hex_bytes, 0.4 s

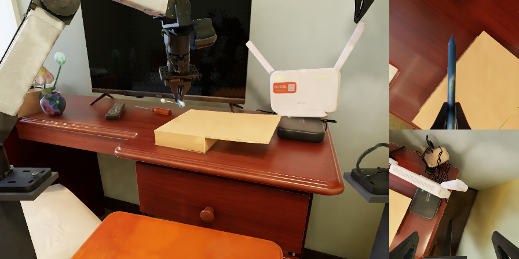R 453 -49 671, 2 87 49, 100 -1 -3, 93. L -50 159 728, -6 94 35, 97 -2 22, 11. Camera 273, 0 34 94, 100 1 0

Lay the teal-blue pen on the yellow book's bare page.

80080080080080080000B72C96888377D7EE99CFFF
